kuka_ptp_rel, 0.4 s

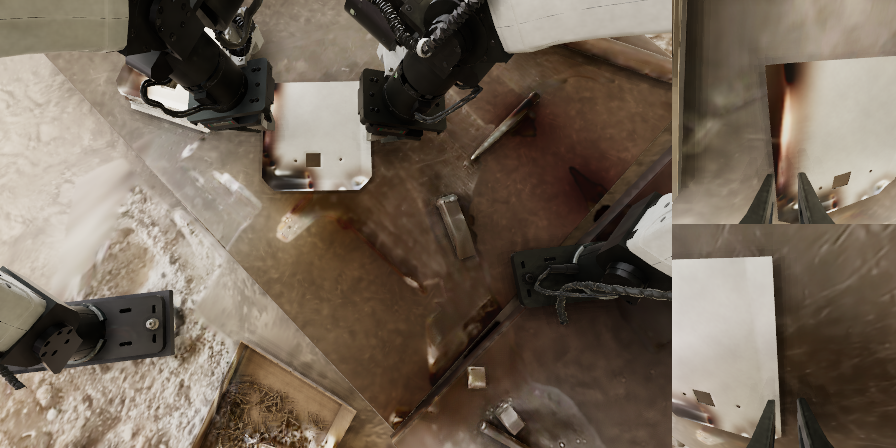R joints 43 100 54 -34 -11 51, 215 -76 19, 1 27 -96, -12 -96 -27, 16. L joints -38 104 62 -38 14 -31, 246 78 25, -3 -29 -96, -12 -95 29, 17. Camera -10 2 516, 21 -1 -98, -12 -99 -1

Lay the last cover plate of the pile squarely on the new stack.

R: PTP_REL {A1 0.23, A2 0.04, A3 0.06, A4 -0.20, A5 0.39, A6 0.58}
R: GRIP(15.5)
L: PTP_REL {A1 0.07, A2 0.05, A3 -0.19, A4 0.24, A5 0.01, A6 0.07}
L: GRIP(15.9)
